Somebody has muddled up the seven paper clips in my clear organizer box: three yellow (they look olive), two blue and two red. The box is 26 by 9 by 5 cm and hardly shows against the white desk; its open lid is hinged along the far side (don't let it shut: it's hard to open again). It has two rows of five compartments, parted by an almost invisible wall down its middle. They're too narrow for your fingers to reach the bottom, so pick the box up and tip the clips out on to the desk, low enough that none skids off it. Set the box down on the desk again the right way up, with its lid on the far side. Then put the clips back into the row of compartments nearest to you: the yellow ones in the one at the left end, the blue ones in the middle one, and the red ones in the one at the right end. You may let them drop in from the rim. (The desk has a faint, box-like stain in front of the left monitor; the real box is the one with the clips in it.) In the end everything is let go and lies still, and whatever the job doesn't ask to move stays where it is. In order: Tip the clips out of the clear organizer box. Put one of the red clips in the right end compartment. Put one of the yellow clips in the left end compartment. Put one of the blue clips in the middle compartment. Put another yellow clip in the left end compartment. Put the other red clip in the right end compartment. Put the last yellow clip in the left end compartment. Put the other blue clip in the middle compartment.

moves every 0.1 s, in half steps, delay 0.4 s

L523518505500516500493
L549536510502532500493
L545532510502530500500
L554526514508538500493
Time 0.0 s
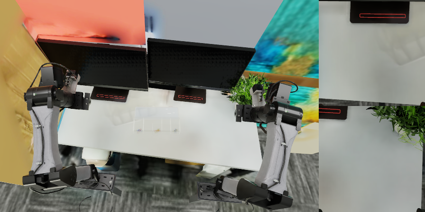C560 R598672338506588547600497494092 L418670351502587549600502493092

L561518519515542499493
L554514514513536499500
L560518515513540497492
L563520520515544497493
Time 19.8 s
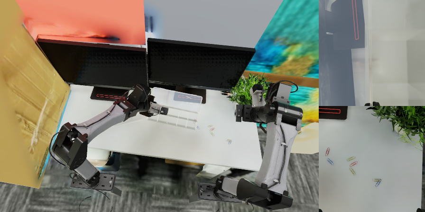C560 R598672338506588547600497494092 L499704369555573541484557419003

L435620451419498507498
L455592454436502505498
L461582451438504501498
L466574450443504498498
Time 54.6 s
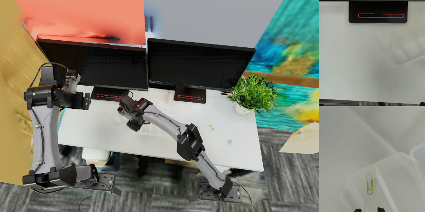C560 R475730348482598511550499587017 L418670351503587549600501493091

R578430507502506502500
R570434507503506503500
R572440509503506505500
R570454507503504505500
R580468501502504500500
R582466509505504503500
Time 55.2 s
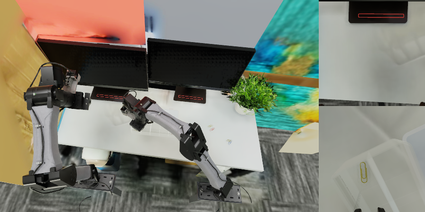C560 R485726349485598510553500585017 L418670351503587549600501493091

R580460517509506508500
R578458519509506508500
R578460519509504508505
R578464517509504506505
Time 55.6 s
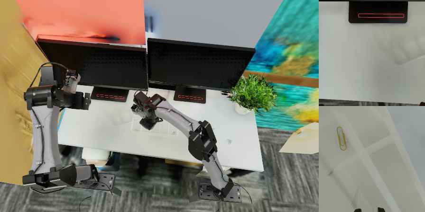C560 R499727348490599506556501583017 L418670351503587549600501493091

R579470511507504506500
R579470511507504504500
R581470511507504504500
R581470511507504504500
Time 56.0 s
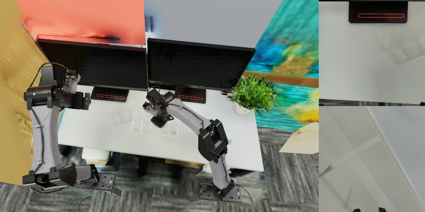C560 R513726350492600505560501580021 L418670351503587549600501493091

R584472510507504504500
R586474510508502502500
R584476510508502502500
R582486507508502502505
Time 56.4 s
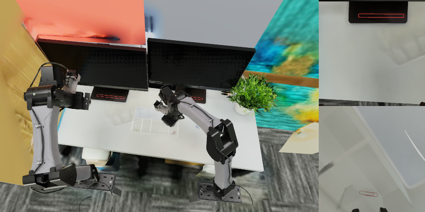C560 R525726351494600503563501577021 L418670351503587549600501493091

R582496507506502499505
R580500507506502499500
R576512508509502498500
R574518510509502498500
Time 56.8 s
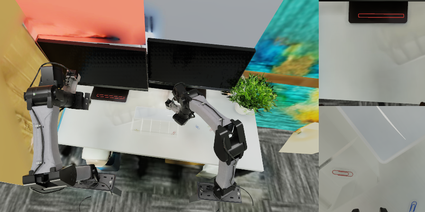C560 R541726353496600502567502574024 L418670351503587549600501493091

R566520508511502498500
R548508512513500499500
R534510511513500497500
R526510512513498497500
